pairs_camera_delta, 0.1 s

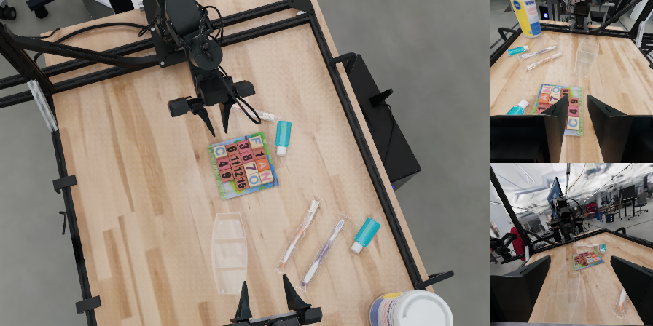R 40 237 943, -18 -94 30, 95 -8 31, 80. L -58 -73 1069, 23 92 32, -94 29 -17, 24. Camera 1156, 0 -30 -96

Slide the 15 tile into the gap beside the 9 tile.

L: position x=+10 y=+24 z=+21 rotation rx=+10.1 ry=-2.2 rz=+1.7 grip=-18
